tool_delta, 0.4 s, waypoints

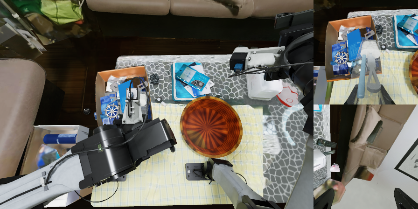R 281 270 264, 14 41 90, -30 -85 44, 92. L -64 460 125, -4 76 65, 100 3 2, 31. Camera 736, 1 94 34, 100 -1 0

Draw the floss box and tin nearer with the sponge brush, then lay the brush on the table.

R500500500500500500501 L461557512492509511498
